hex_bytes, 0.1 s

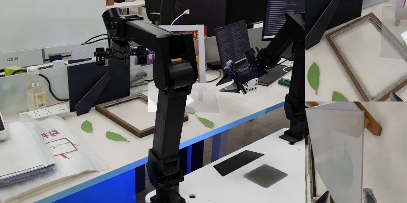R 282 542 1449, -85 50 14, 52 82 22, 32. L -103 355 1171, -8 64 76, 99 0 10, 88. Camera 627, 0 39 92, 100 0 0

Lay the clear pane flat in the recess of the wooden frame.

800800800800800800A06800800800800800800000
